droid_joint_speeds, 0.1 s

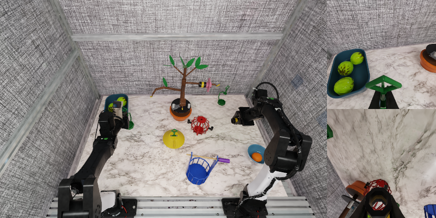R joints -13 105 90 -60 -19 72, 403 -338 148, 32 26 -91, -93 -8 -35, 31. L joints 2 72 41 11 13 4, 405 282 222, 93 -18 -32, -19 -98 1, 7. Camera -123 70 887, 64 0 -77, 0 -100 -1

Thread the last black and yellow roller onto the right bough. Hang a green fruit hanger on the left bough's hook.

[-0.01, -0.02, 0.07, 0.17, -0.04, 0.09, 1.00, -0.11, 0.17, 0.23, -0.05, 0.13, 0.00, 1.00]
